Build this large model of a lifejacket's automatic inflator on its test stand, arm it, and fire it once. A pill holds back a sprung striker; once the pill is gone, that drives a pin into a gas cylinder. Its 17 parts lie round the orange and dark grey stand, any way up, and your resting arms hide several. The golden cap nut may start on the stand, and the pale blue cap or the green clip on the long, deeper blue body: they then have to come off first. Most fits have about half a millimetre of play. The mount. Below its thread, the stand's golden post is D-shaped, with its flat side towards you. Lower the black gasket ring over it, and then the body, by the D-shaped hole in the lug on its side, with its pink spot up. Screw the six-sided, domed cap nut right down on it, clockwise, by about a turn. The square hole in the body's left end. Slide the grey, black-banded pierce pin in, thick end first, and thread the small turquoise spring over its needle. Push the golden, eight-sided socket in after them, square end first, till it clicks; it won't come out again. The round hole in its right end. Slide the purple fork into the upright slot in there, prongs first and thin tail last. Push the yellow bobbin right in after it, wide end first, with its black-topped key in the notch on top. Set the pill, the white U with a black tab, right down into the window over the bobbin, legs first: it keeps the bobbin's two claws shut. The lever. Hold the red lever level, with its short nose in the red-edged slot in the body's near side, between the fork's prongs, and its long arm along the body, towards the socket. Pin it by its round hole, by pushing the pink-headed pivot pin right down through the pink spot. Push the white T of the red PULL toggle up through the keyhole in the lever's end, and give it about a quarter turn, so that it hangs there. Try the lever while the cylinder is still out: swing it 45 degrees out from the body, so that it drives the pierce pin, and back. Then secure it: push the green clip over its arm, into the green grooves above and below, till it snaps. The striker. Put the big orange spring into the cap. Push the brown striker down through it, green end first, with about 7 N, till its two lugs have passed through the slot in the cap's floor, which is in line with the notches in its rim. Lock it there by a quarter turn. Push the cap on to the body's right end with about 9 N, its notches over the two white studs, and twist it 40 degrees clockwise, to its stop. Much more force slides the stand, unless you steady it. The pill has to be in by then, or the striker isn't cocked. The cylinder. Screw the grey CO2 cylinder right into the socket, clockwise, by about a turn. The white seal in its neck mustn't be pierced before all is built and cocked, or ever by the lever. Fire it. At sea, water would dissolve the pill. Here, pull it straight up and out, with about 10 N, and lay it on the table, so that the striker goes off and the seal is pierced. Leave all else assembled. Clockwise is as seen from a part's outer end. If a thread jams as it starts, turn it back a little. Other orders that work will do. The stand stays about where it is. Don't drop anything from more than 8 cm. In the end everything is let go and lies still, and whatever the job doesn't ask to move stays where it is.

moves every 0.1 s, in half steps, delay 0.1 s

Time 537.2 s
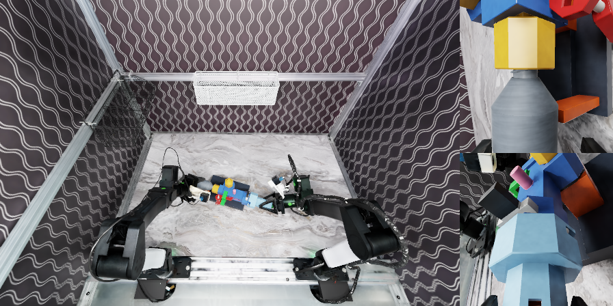C552 R534696338404530500520565573050 L468697359558567547476569432063

L494496510468498516500
L494498510468496516500
L492498509467496517500
L492498509466496519500
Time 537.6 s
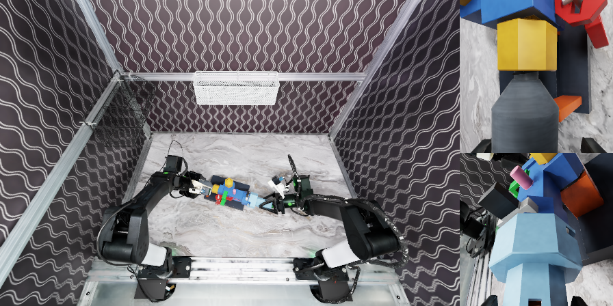C552 R534696338404530500520565573050 L468698357552581526470546416063

L493492517467496517500
L492486521469496517500
L494488522469496517500
L494488522471498518500
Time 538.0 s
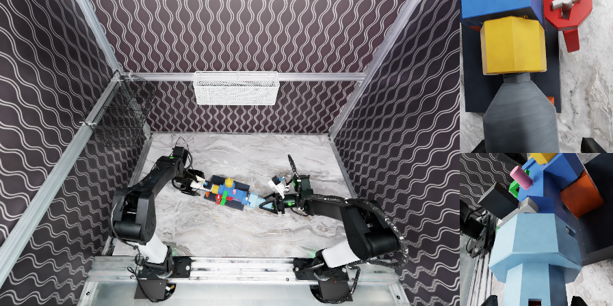C552 R534696338404530500520565573050 L467698356544590503466519408063

L496488523471498518500
L494490522468496518500
L495492520468496518500
L493494519467496517500
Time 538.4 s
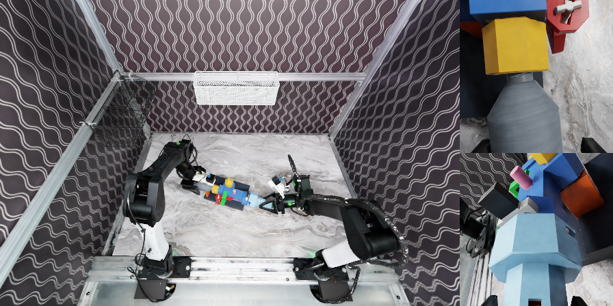C552 R534696338404530500520565573050 L467697356536591480465493407063

L494496515466496519500
L495496513466496519500
L494496510479498516500
L494496503489498510500
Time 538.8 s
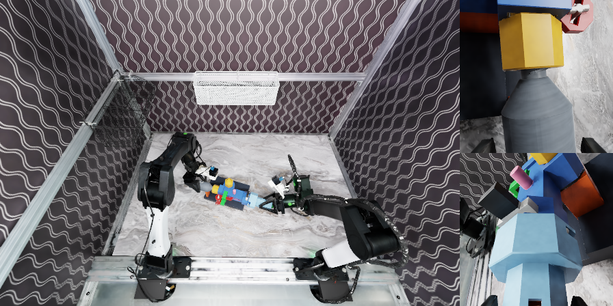C552 R534696338404530500520565573050 L468698359529588464466474410063

L490490489493498508500
L491488492495496504500
L493490496
L492490498
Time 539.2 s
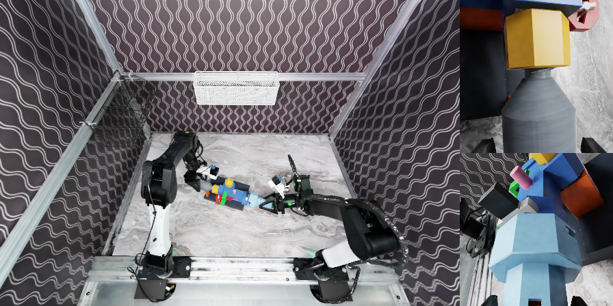C552 R534696338404530500520565573050 L468698358528588461466471410063

L494490499
L494492499
L496492495
L497494494
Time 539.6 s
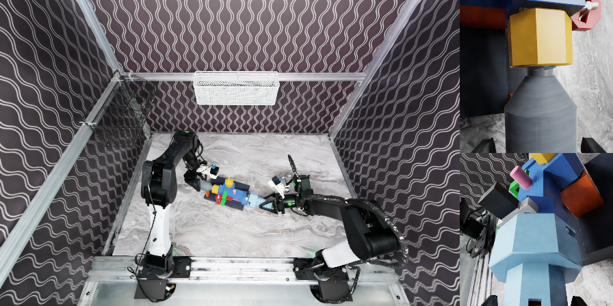C552 R534696338404530500520565573050 L467698359528588462467471410063

L498494492
L500494493
L500494493
L500494493
L500494493
L500494493
L500494493
L500494493
L498494492
L500496493
L500494493
L500496493
L497496494
L497496494
L500496493
L500498493
L500498493
L497498494497500501489
L494498494500500500489
L494498494500500500460
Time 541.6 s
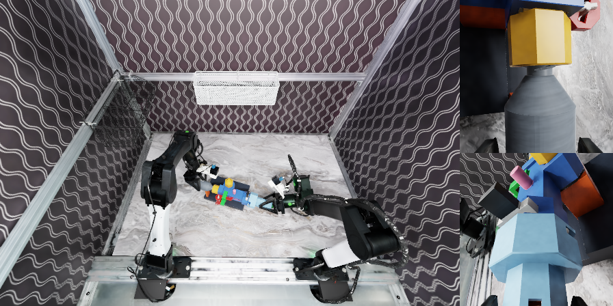C552 R534696338404530500520565573050 L467697359528588462468472410053

L494500494498498499460
L495502497497498501460
L497502498498500499460
L497502498498500499460
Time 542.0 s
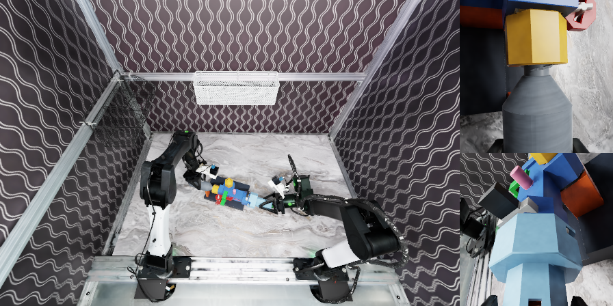C552 R534696338404530500520565573050 L467697358528589463468472410043

L498502499513500494490
L500502500529500489490
L502502504544502484490
L504502509551506484490
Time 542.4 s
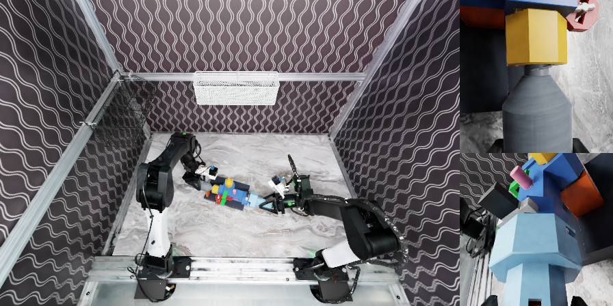C552 R534696338404530500520565573050 L467697358532591473471482406043

L505502512554508483490
L504502514557510482490
L505500515557510482490
L505500515558512483490
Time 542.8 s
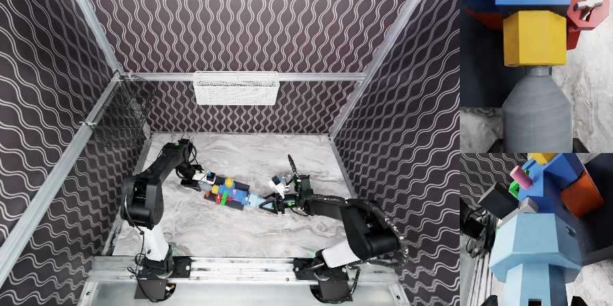C552 R534696338404530500520565573050 L467697358539592495472506404043

L504500516558512483490
L506498517560512484490
L506498517560514484490
L505496519562514485490
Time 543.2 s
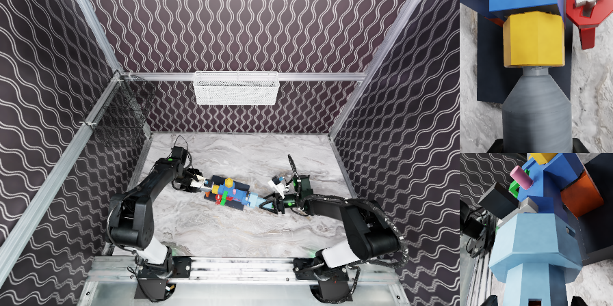C552 R534696338404530500520565573050 L467696358546586522475536410043

L505496519563514484490
L507496520563514484490
L507494520564512486490
L505492519564512486490
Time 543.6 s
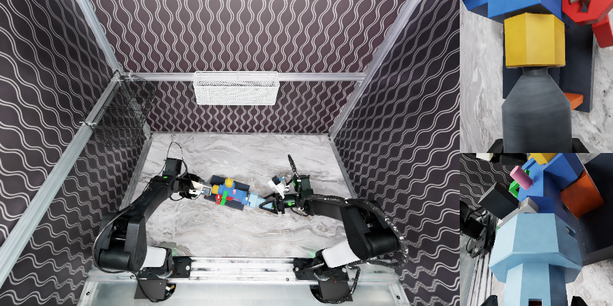C552 R534696338404530500520565573050 L467696358552575540478558421043

L505492519565512487490
L505490519565510485490
L506488517566510486490
L504488516566508486490
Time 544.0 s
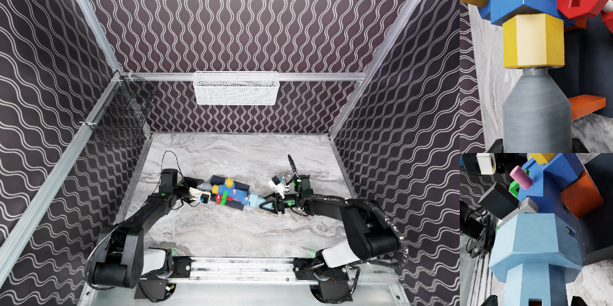C552 R534696338404530500520565573050 L468696359559555559483580443043

L505488515566508486490
L504486514567506484490
L503486511567504484490
L503478511569502485490
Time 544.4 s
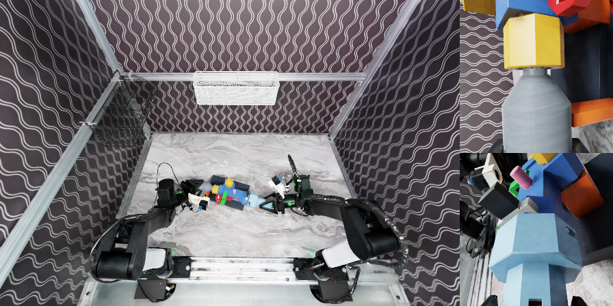C552 R534696338404530500520565573050 L468695359564532570489594468043

L502478508553500489520
L500478504536498493520
L495486501520494498519
L497474505520494498500
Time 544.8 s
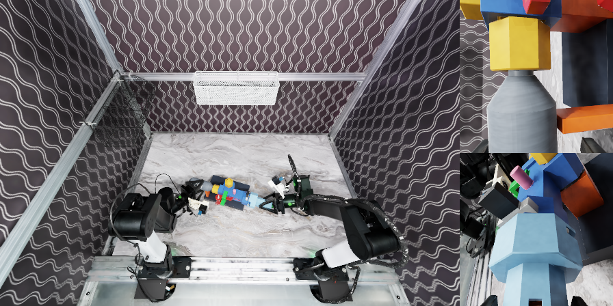C552 R534696338404530500520565573050 L468697359566520572492598480063

L498474508519496499500
L498474508519496499500
L497474510512496500500
L496476511505496503500
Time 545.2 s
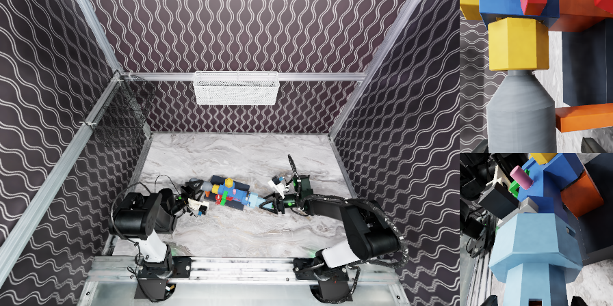C552 R534696338404530500520565573050 L468697359566520572492598480063

L496476511505496503500
L496478511508496502500
L496478514512496503500
L496476514513496501500
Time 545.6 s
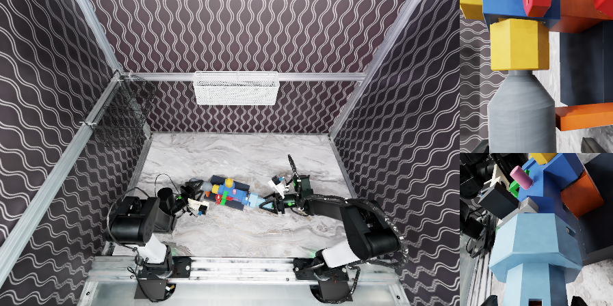C552 R534696338404530500520565573050 L468697358566522572492597477063

L496476514513496501500
L496476514513498501500
L497478512513498501500
L498478511513498501500
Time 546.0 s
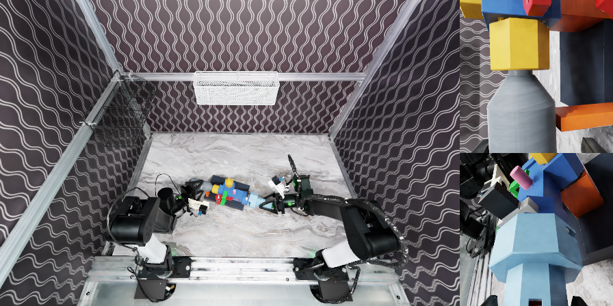C552 R534696338404530500520565573050 L468697359565522573492597477063

L499478509513500501500
L499478509512500500500
L501478505512502500500
L505478503510504499500
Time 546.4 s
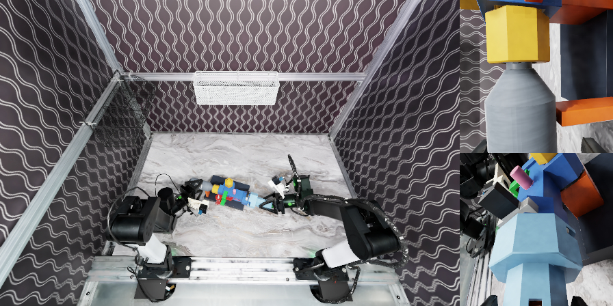C552 R534696338404530500520565573050 L467697360563522574491597478063

L506480501510504499500
L506482501507504500500
L505486499505504499500
L504490498
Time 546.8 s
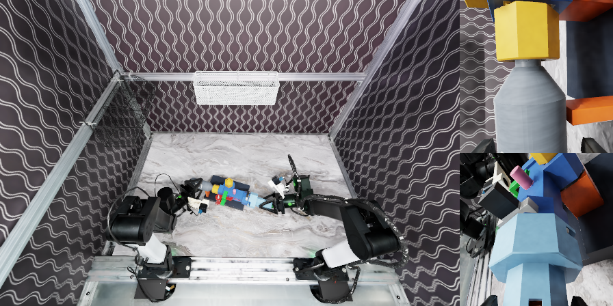C552 R534696338404530500520565573050 L467696361563520575491598481063

L504492498
L504494498
L503496499
hold
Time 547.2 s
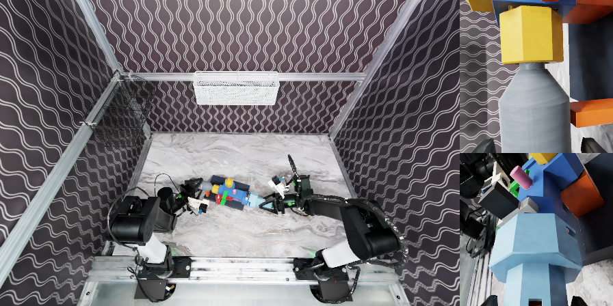C552 R534696338404530500520565573050 L467695360564520574492598482063

hold
L500498500495500501500
L502500501488500505500
L503504499483500506500
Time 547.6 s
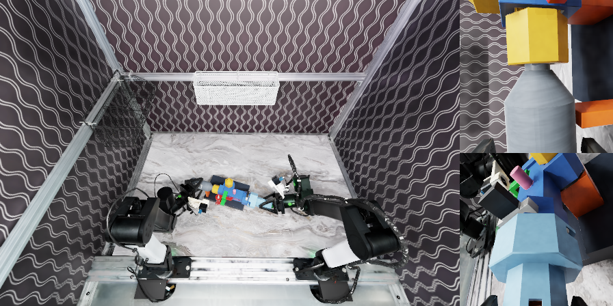C552 R534696338404530500520565573050 L468693361564519574491598483063

L502522497473500507500
L501532494467500509500
L500532496466500510500
L500532493463500511500
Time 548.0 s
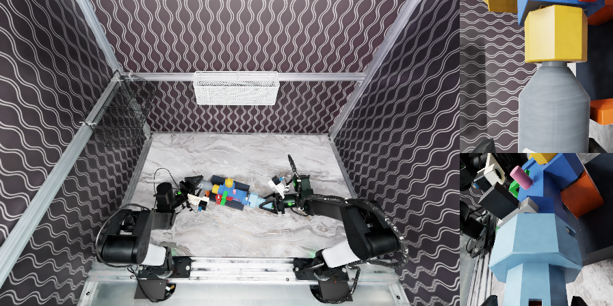C552 R534696338404530500520565573050 L468691361564526572488596476063

L500532493463498511500
L498530492461498512500
L498530492461498512500
L499530490458498512500
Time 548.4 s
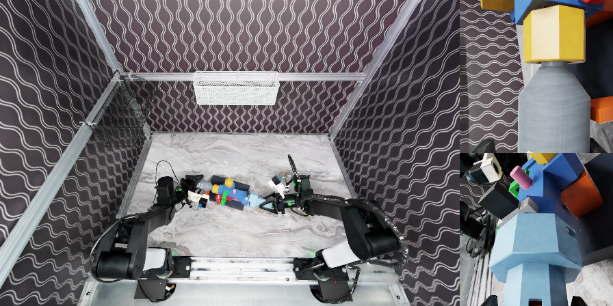C552 R534696338404530500520565573050 L468692362563538568485592463063

L498530487460498513500
L496528486457498514500
L497528485454498515500
L496528484451498516500
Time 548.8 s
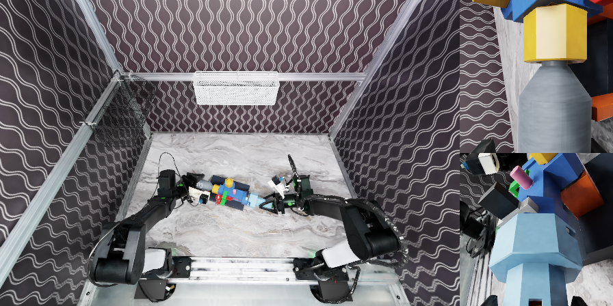C552 R534696338404530500520565573050 L468693362560552561480583448063

L497528482451498516500
L497526485450500517500
L497526482448500518500
L498526480446500517500
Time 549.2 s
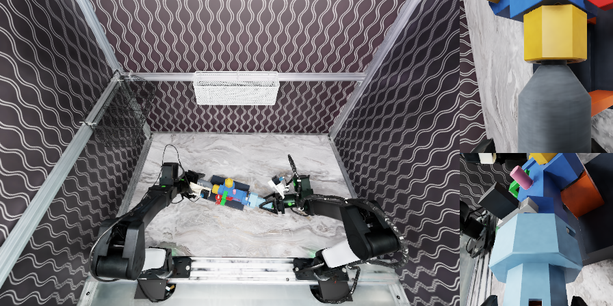C552 R534696338404530500520565573050 L468694362557565551476572435063

L497524477446500517500
L495522476443500518500
L496520475440500518500
L496518472440500518500
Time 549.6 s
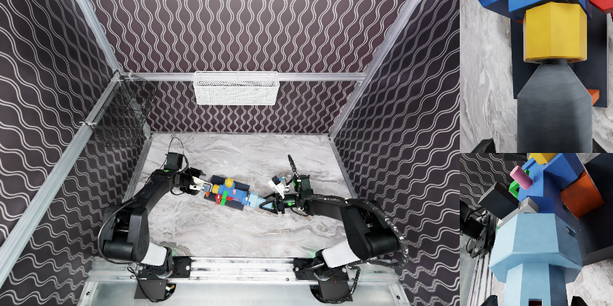C552 R534696338404530500520565573050 L468695362550581531471549418063

L495516469439500520500
L496512467438500519500
L495512465438500519500
L495510465438500519500
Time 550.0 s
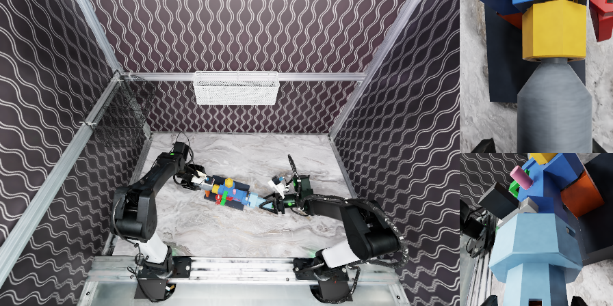C552 R534696338404530500520565573050 L468696363542590509467524409063

L494506462438498519500
L494506462436498518500
L494502462436498518500
L494502462436498518500
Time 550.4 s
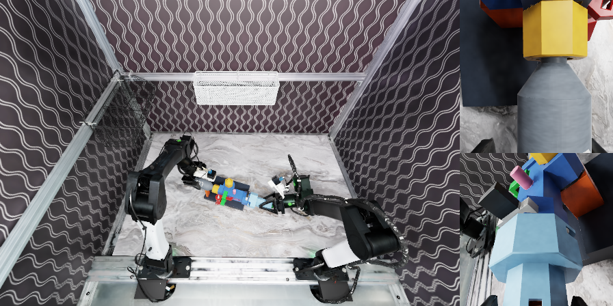C552 R534696338404530500520565573050 L467697362535593486466498406063

L496500460433498519500
L496498460450498515500
L498496464464498509500
L499494467478498506500
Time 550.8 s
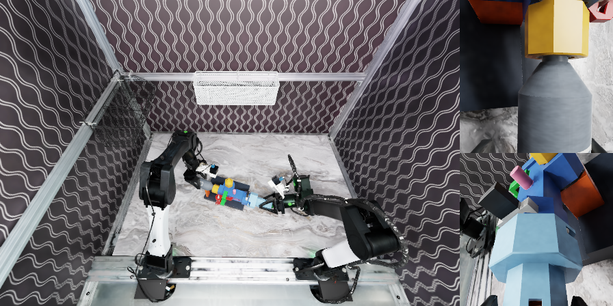C552 R534696338404530500520565573050 L467698362529591469467479408063

L499496467479498504500
L499500467479500504500
L497500466479500504500
L498500464479500504500
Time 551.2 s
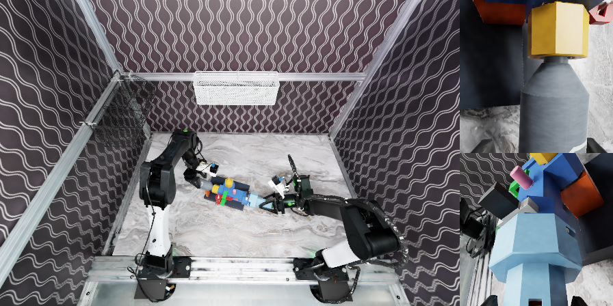C552 R534696338404530500520565573050 L467697362529591469468479408063

L497502466479500504500
L496502472482500503500
L496502479487500502500
L496498486493500500500
